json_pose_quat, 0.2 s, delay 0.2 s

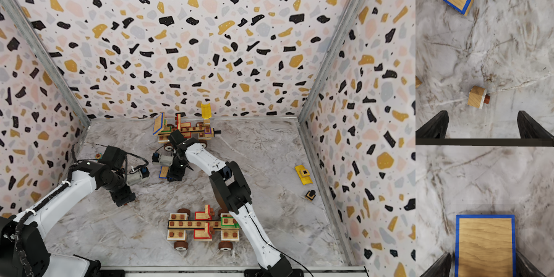R 418 83 17, 3 50 -87, 100 -7 -1, 72. L 285 221 112, 24 -7 -97, -86 -48 -18, 77. Camera -118 -107 907, 63 2 -77, 0 -100 -3
{"right": {"position": [0.418, 0.083, 0.017], "rotation": [0.179, -0.708, -0.657, -0.187], "gripper": 0.072}, "left": {"position": [0.285, 0.221, 0.112], "rotation": [0.032, -0.851, 0.509, -0.123], "gripper": 0.077}}

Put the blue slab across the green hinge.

{"right": {"position": [0.419, 0.082, 0.019], "rotation": [0.175, -0.709, -0.657, -0.190], "gripper": 0.067}, "left": {"rotation": [0.033, -0.851, 0.509, -0.123]}}
